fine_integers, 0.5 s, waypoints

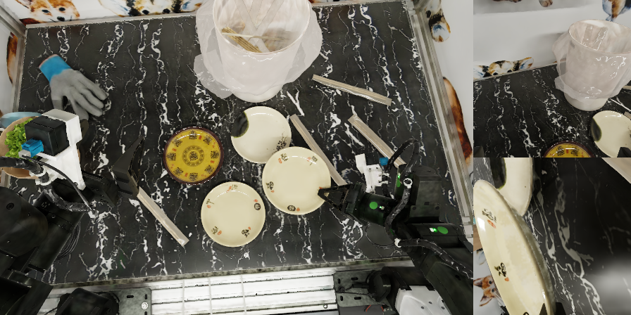R 207 -197 75, 40 69 -60, -25 -54 -80, 4. L 290 182 317, 87 -37 -31, -38 -92 5, 92. Camera 136 0 746, 24 -1 -97, -7 -100 -1
20672,-19674,7512,-21690,5232,-3204,404,28950,18166,31706,23113,-4144,16617,9200

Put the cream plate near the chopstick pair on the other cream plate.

16992,-9443,8387,-21794,5956,-2712,0,28952,18167,31716,23111,-4143,16620,9200
